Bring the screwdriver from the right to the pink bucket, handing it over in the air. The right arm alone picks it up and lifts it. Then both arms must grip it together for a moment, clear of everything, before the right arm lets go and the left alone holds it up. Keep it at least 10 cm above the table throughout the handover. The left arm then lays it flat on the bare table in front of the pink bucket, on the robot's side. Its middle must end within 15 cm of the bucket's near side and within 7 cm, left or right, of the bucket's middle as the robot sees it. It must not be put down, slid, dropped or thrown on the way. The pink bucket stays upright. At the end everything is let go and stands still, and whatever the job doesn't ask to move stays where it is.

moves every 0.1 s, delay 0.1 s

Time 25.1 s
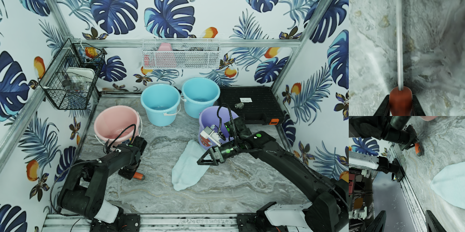C551 R528672332415550484535576555054 L445722341471595510535501594027

L501499501501500500528
L501499501501500500528
L501499501501500500524
hold
hold
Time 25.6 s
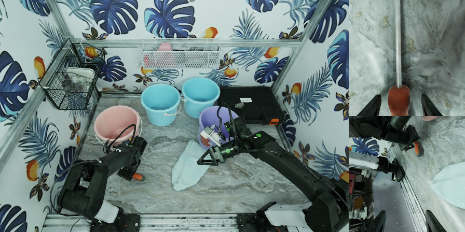C551 R528672332415550484535576555054 L445722341471595510535501594054

hold
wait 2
L500494500
L500488500
L500473500
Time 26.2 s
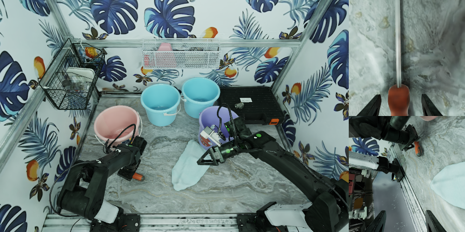C551 R528672332415550484535576555054 L445721341471595510535501594054

L501460502
L501448503
L500445499
L498463493496499501500
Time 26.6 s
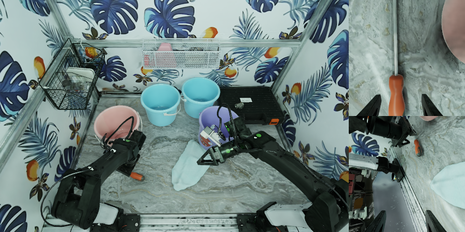C551 R528672332415550484535576555054 L446707344472595515535496594054

L497482490495499501500
L497496490494500502500
L498499494496500501500
L500499498
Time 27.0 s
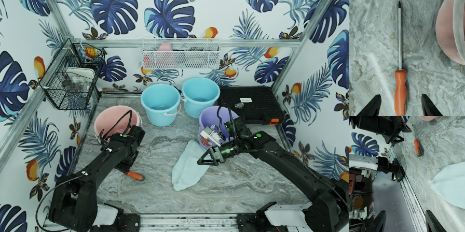C551 R528672332415550484535576555054 L445703341471595511535500594054

hold
L501499502
L501499503
L501499502
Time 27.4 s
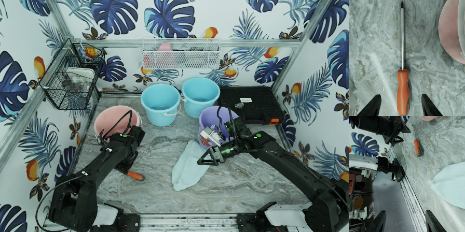C551 R528672332415550484535576555054 L445702341471595511535500594054

hold
hold
hold
hold
